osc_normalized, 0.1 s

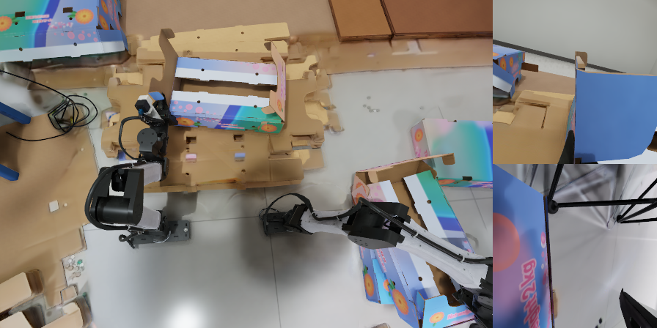R -328 -642 231, -53 -36 -77, -80 -10 60, 89. L 404 181 237, 98 -10 15, -14 -96 25, 3. Camera -151 -29 1017, 36 -6 -93, -8 -100 3

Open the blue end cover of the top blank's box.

[-0.022, -0.002, -0.001, -0.009, -0.037, 0.006, -0.94, 0.002, 0.002, 0.000, 0.000, 0.000, 0.000, 1.00]
